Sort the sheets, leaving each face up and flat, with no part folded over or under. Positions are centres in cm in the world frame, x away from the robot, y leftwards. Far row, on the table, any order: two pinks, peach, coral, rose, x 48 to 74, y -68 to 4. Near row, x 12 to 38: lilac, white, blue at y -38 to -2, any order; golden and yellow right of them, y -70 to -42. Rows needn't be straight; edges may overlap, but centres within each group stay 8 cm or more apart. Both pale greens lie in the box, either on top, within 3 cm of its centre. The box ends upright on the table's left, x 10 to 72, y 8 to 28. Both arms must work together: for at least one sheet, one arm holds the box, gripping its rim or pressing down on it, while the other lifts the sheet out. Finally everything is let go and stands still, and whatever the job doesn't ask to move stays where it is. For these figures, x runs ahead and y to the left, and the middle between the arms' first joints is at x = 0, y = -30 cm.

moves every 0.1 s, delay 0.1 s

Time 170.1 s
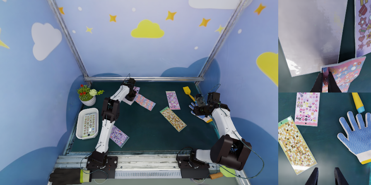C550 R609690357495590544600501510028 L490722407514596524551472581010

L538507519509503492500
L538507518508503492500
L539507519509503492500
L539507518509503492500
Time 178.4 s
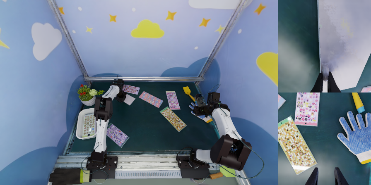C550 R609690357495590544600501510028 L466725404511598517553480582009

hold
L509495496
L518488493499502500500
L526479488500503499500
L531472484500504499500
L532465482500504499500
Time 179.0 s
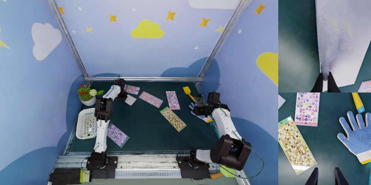C550 R609690357495590544600501510028 L471722403511598517556479580009

L529464479499504499500
L525466478499503499500
L523466479499503499500
L520465480499503498500
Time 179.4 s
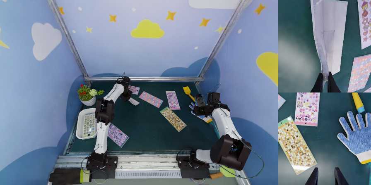C550 R609690357495590544600501510028 L481709397513597519561477576009

L519464481499503498500
L517473485499502498500
L516482488499502498500
L515500495499501497500
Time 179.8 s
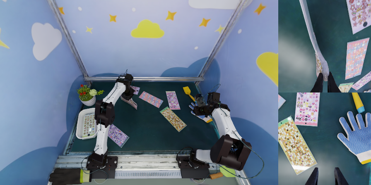C550 R609690357495590544600501510028 L486700393515597520564475573009

L514513502499500497500
L516520509500499496500
L519526515501499495500
L524532519501499495500
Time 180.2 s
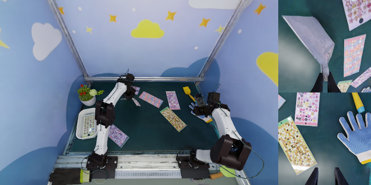C550 R609690357495590544600501510028 L489698394517596523564471571009

L527540522500499495500
L527544524500499495500
L526542526501499495500
L523542525502498495500
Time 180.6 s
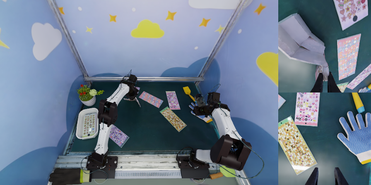C550 R609690357495590544600501510028 L495704400521594527563466570009

L523549521500499495500
L521555518498499496500
L519562516497499497500
L516565512495499498500
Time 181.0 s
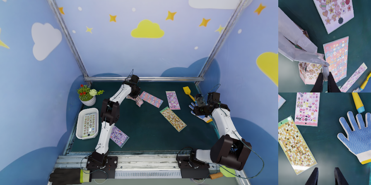C550 R609690357495590544600501510028 L502708410528589536561455565009

L513567506493499499500
L510551504495499499500
L509530504498499498500
L509516503
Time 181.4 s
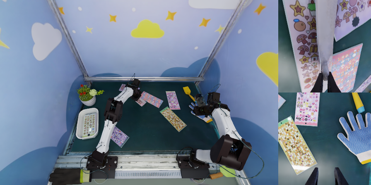C550 R609690357495590544600501510028 L503722410526591531561459568009

L508516501
L507516500
L506517500
L505517499
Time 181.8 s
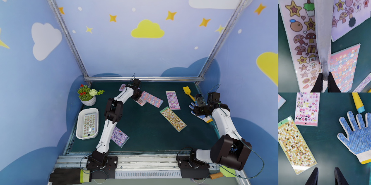C550 R609690357495590544600501510028 L504722411527590533560457568009

L504516498
L503512498
L502504499
hold
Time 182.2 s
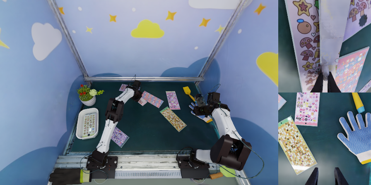C550 R609690357495590544600501510028 L505726411526591531560459569009

hold
hold
L498489496498501501500
L494478492496501503500
L489469487494500505500
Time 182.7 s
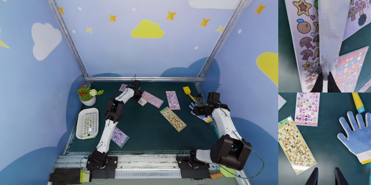C550 R609690357495590544600501510028 L505724411527591531560459569009

L483465482493500507500
L476466473491500509500
L470466467489500510500
L467460465490501510500
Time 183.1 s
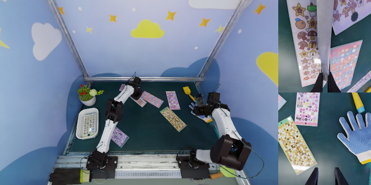C550 R609690357495590544600501510028 L503718405523595522561468572009

L465448467493503510500
L464444467497510512500
L463444466498517514500
L463452463499526516500
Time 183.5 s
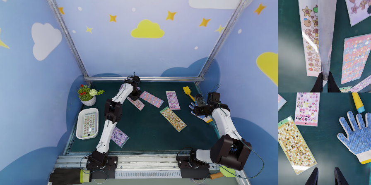C550 R609690357495590544600501510028 L498710398518597514567477571009

L464459461498532517500
L468468466499539516500
L472474471500543514500
L477480477501547512500
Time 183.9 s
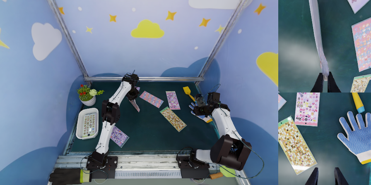C550 R609690357495590544600501510028 L492701389510599508589487544009

L480482482501549511500
L483482486502550509500
L484481489503551508500
L486481492504552507500
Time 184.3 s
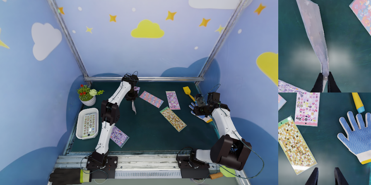C550 R609690357495590544600501510028 L489702386507600504600493505009

L487481494504553507500
L488481495505553506500
L489481495504553506500
L489484496504553506500
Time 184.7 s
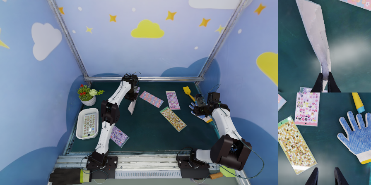C550 R609690357495590544600501510028 L489701385506600504591496458009

L490484497505553506500
L491486498506553506500
L492487499506553506500
L493487500507554505500
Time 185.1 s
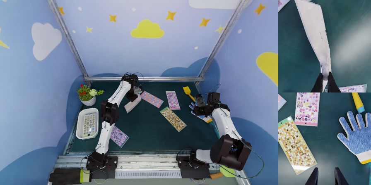C550 R609690357495590544600501510028 L488700386504600505555502416009

L494487500507554505500
L495486501508553504500
L496483503509552504500
L498481506511550503500
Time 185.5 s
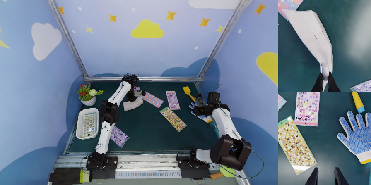C550 R609690357495590544600501510028 L488702387505600506509505401009

L499480509512547502500
L503480517515540499500
L506481526518534497500
L510481534520526493500
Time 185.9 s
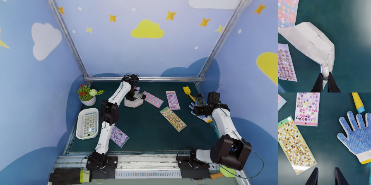C550 R609690357495590544600501510028 L490702391507599512473514405009

L514481540522522490500
L516482545523518488500
L517485547523516488500
L518486547522516488500
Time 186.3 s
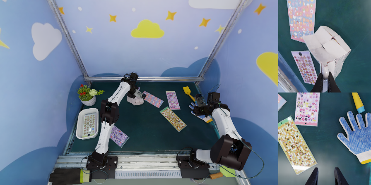C550 R609690357495590544600501510028 L495701402519594527456533416009

L519490548522516488500
L518497546520515488500
L516499546520514489500
L508502531516511491500
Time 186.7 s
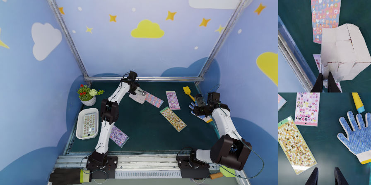C550 R609690357495590544600501510028 L501700415534585540451553431009

L502505516512508494500
L493507501508505496500
L488502492507503497500
L484488489509502496500
